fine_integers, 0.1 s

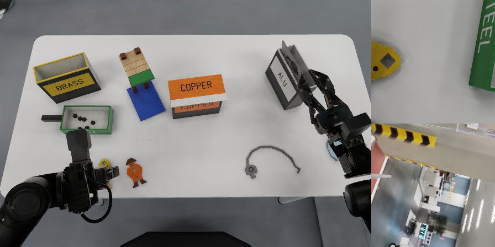R 548 -326 198, 95 32 0, 31 -92 24, 19. L 313 249 15, 33 6 -94, 19 -98 0, 39. Camera 145 8 848, 37 -1 -93, 0 -100 1
54797,-32624,19763,-20921,-6127,-21833,1943,31320,24895,1488,-30539,-2981,-5255,3867

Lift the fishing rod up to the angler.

51846,-33027,20524,-20675,-7329,-21679,5978,31736,25209,4419,-30444,-2989,-5449,2612
